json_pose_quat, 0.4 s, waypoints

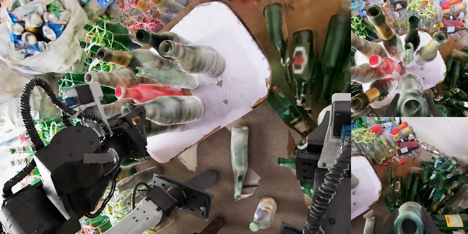R 331 -153 259, 75 12 -65, 16 -99 0, 30. L 272 179 306, 57 23 -79, 40 -92 3, 32. Camera 346 -132 694, -13 49 -86, 16 -85 -50
{"right": {"position": [0.331, -0.153, 0.259], "rotation": [0.034, -0.904, -0.072, -0.419], "gripper": 0.030}, "left": {"position": [0.272, 0.179, 0.306], "rotation": [0.054, -0.925, -0.198, -0.321], "gripper": 0.032}}

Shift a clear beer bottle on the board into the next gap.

{"right": {"position": [0.332, -0.153, 0.259], "rotation": [0.033, -0.905, -0.073, -0.417], "gripper": 0.025}, "left": {"position": [0.296, 0.133, 0.306], "rotation": [0.046, -0.936, -0.156, -0.311], "gripper": 0.000}}
